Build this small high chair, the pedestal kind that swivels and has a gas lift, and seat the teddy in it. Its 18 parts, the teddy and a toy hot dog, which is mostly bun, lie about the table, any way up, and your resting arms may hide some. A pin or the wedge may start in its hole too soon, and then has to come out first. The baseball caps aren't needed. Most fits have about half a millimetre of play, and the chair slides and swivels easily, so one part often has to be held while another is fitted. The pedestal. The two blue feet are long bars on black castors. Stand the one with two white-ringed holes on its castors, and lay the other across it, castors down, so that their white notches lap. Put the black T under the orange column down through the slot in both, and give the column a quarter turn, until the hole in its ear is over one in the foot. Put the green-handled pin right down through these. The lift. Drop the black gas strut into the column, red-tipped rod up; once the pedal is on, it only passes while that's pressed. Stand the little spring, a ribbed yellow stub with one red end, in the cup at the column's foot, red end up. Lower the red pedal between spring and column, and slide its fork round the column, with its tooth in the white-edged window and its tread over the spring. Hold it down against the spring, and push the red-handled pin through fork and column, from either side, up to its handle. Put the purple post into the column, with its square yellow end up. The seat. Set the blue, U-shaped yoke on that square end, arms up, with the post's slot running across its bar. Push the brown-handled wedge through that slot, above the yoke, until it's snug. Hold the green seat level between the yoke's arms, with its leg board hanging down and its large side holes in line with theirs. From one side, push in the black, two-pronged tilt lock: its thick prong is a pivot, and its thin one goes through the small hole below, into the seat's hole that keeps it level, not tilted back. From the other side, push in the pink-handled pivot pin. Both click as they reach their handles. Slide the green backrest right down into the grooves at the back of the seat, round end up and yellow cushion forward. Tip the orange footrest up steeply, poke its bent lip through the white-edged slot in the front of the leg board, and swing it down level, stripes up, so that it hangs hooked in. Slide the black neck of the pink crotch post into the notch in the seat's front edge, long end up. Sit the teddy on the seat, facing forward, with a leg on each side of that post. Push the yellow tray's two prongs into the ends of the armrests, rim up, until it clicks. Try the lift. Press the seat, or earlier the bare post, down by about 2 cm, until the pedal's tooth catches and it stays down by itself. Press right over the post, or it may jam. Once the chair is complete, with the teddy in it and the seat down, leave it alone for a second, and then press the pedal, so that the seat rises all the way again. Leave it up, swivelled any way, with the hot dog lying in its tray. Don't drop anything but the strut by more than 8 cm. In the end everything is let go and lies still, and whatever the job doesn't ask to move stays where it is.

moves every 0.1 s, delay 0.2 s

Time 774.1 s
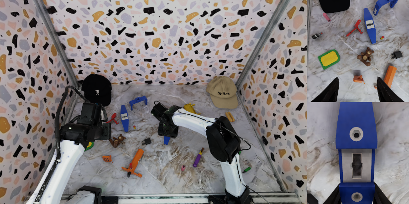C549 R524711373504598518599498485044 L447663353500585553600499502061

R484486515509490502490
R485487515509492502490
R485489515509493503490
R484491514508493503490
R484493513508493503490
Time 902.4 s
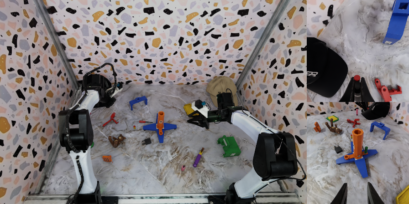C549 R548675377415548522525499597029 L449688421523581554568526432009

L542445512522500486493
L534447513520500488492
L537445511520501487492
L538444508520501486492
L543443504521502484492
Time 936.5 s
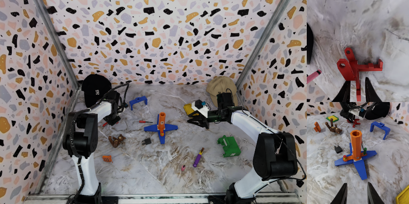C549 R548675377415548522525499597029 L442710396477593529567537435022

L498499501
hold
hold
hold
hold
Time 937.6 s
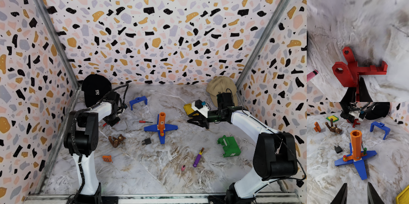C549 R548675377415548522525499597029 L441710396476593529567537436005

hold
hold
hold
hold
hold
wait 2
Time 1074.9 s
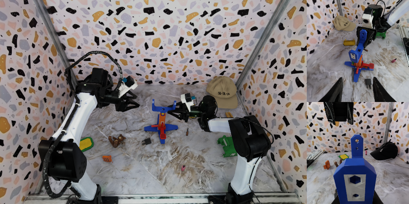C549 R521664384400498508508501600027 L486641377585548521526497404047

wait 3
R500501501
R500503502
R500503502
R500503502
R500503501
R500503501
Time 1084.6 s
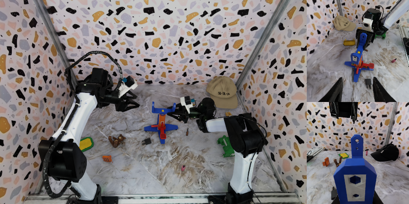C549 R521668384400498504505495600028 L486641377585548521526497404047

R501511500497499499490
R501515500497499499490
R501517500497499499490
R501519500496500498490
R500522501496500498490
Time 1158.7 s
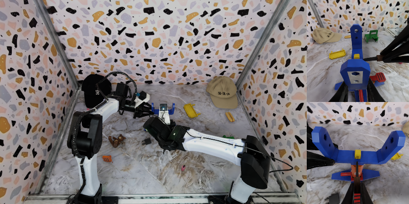C549 R516670374503551586600494500009 L505670385596527496495501400028

R500498496503502504492
R500497496503502503492
R501496497503502503492
R501495498503502502492
R502496498503502502492
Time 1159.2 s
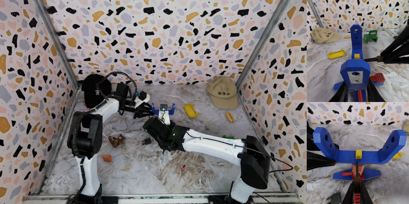C549 R516670373502551586600496500009 L505670385596527495495500400028

R501496498503501502492
R501496498503501502492
R501496498503502502492
R502496498502501502492
R502496498
R502496498
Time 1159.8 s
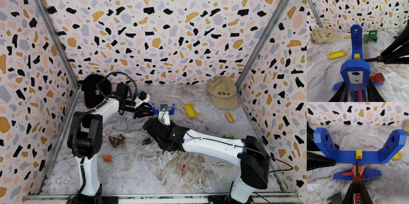C549 R516670373503550587600497499009 L505670384596527495495500400028

R502496498
R502496499
R502496499
R502497500 L499500502
R502501499 L499500502
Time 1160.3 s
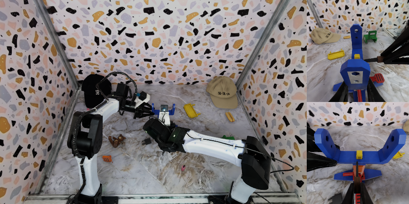C549 R516669373502548588600499498009 L505670384596526494494500400028

R501505498498499497492 L499501502
R501507497497499497492 L499501502
R501507497497499497492 L499501502
R501504499499500498492 L499501502
R501502500501501500492 L499501502
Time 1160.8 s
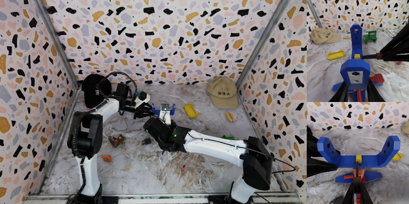C549 R516668373503547588600500497009 L505670384596526494494500400028

R501503500 L499501502
R501505499 L499501502
R502506501500501500492
R502505504
R501503504
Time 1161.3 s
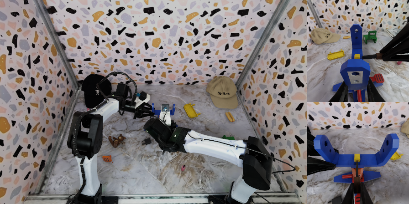C549 R517669373503547588600499497009 L505670384596526494494500400028

R501503503
R499503501
R498503501
R498503501
R498503501
R499504500
R499504500
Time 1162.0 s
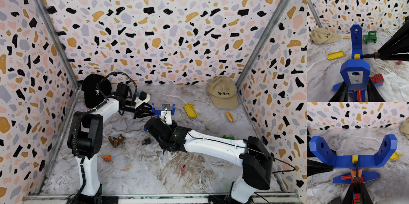C549 R517668374504547588600500496009 L505670384596526494494500400028

R500504500
R499503500
R499503500
R500503500
R500503500
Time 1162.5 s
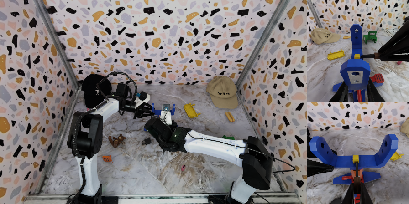C549 R517669374504546588600500496009 L505670384596526494494500400028

R499502499
R499501499
R498502499
R497504498
R497503499
R498503499
R498503499
R498502498
R498502498
R498502499
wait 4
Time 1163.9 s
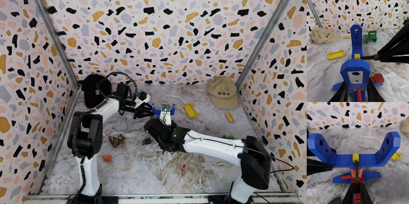C549 R517670374504547588600499496009 L505670384596526494494499400028

R500499500501499500492
R499500499
R498500499
R498499498501498500492
R499500498
R499500498
R499499498
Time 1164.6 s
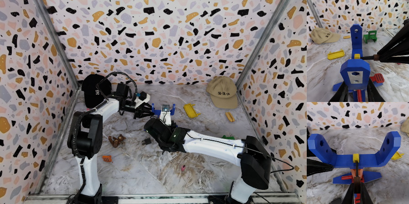C549 R517670374504546589600500496009 L505670384596526494494499400028

R499499497
R500499497
R500499498
R500499498
R500499498
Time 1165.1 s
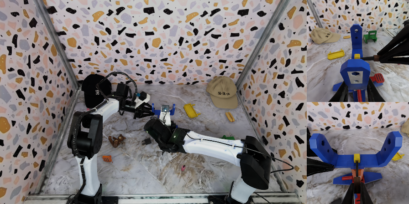C549 R517670374503545589600500496009 L505670384596526494494499400028

R500499498
hold
hold
hold
hold
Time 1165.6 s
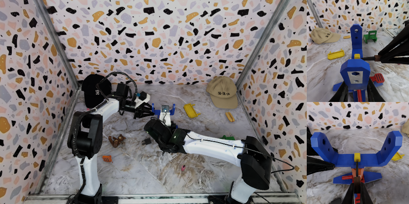C549 R516670374503545589600499497009 L505670384596526494494499400028

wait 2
R501499502
R502499504500501501492
R502499504
R501499503
R500499502
R500499502
R500499502
R500499502
R500499502
R500499502
R500499502
hold
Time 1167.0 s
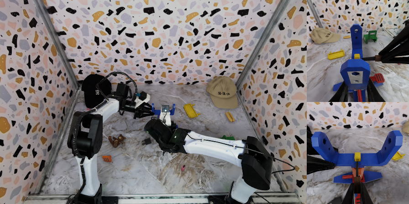C549 R516670374502546589600500498009 L505670384596526495494500400028

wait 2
R500499504
R501499506499501500492
R500499506
R499499503
R498499502
R498500502
R498499502
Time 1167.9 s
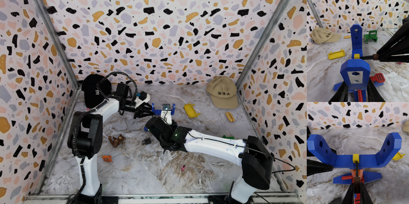C549 R517670375502548588600501497009 L505670385596526495495500400028

R498499502
R498500502
R499502501
R499502501
hold
hold
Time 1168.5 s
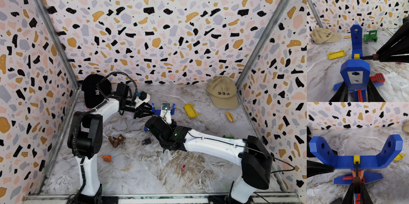C549 R517670375502548588600501497009 L505670385596526495495500400028

hold
hold
R501499501
R501499503
R501499503
R501500502
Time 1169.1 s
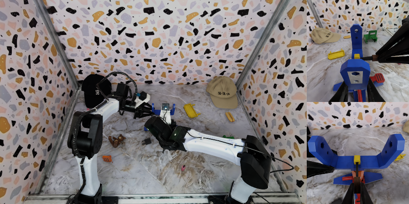C549 R517670376503547588600500497009 L505670384596526495494500400028

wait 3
R501499505 L499499499
R501499508 L499499499499500499490
R502499511501501500492 L501498497499501499490
R502499513 L503498495
R503498514501501500492 L503498494499502498490
R503497514 L503498494499502498490
R504496511501502500492 L503497492498503498490
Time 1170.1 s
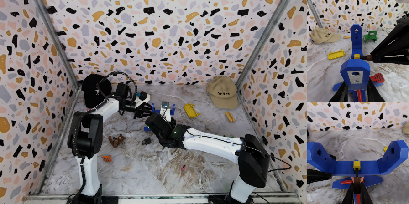C549 R517670379503546588600500496009 L506670384596526494494499400028

R505495509502503501492 L504497491498503497490
R505495508502503501492 L504497490497503497490
R505495508502503501492 L504497490497504497490
R505495507502503501492 L504497490497504497490
R505495507502503501492 L504497490497503497490
R503496505502502501492 L503497493498502498490
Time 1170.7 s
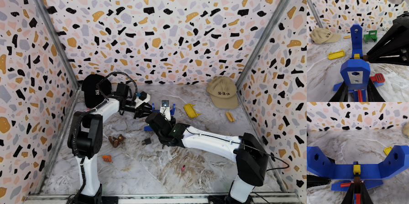C549 R517670381504547588600499497009 L506670384596526495494500400028

R502497504501501501492 L501498495
R500497502 L499499497498500499490
R499498501500500501492 L498499499499500500490
R498499499 L497500501499499500490
R498499499 L497500501
R498499499 L498500501
R498499499
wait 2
L498500500
hold
L499500500500500500521
L500500499500500500521
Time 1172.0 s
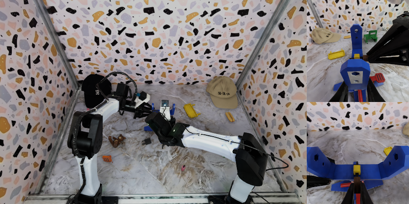C549 R517670381504547588600499496009 L505670384596526495494500400030

L500500500500500500515
hold
L499502502
L499502502
R500499500500499500521 L499502502
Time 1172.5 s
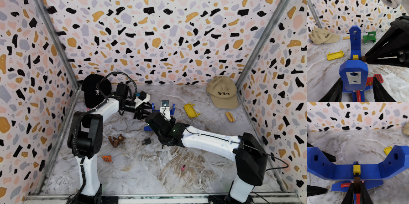C549 R517670381504547588600499496009 L505669384597525494494499400047

R500499500500499500521 L500501502
R500500500500499500517 L500501502
L500501502
L500501502
L499501502
R500495489 L490500501502500502500
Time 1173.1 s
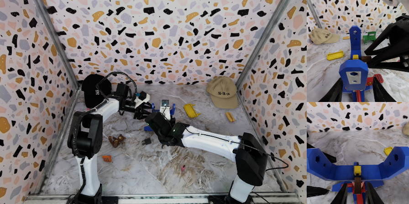C549 R517669381503546589600500496029 L505669384597525494494499400047

R500489479498498499500 L481498500504500502500
R511477480496495498500 L474497498502498506500
R520466482495492498500 L471498494499496509500
R523465489495492499500 L477498491497497510500
R528470493494489498500 L485505485497496512500
